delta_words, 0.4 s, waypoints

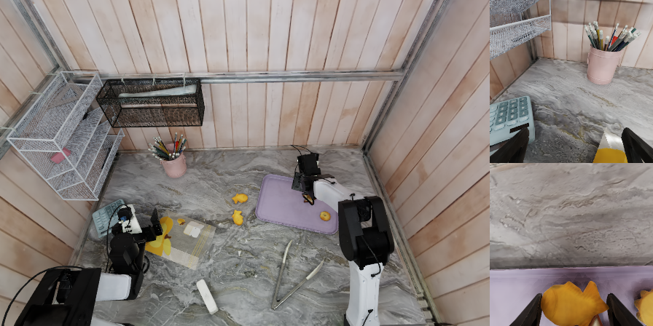R 227 850 595, 14 80 58, 96 2 -27, 62. L -363 780 423, -17 19 97, 98 -5 18, 93. Camera 894, -1 77 64, 100 2 0

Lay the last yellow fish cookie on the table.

R left 2 up 30 away 4 tipaway 4 ccw 1 tipleft 1 close 2 L right 0
